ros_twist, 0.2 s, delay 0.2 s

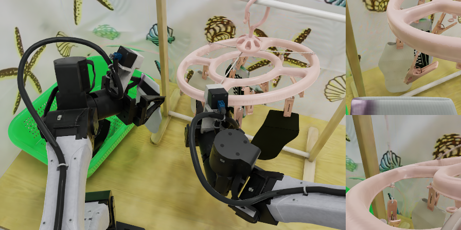R 235 55 269, 93 38 3, 38 -93 -2, 12. L 245 180 261, 78 -55 -30, -56 -83 7, 79. Camera -222 12 780, 62 14 -77, 24 -97 1

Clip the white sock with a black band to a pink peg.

right_twist: {linear: {x: 0.000, y: 0.000, z: 0.000}, angular: {x: 0.00, y: 0.00, z: 0.00}}
right_gripper: {position: 0.008}
left_twist: {linear: {x: 0.011, y: -0.087, z: -0.109}, angular: {x: -0.10, y: -0.32, z: -0.58}}
left_gripper: {position: 0.073}
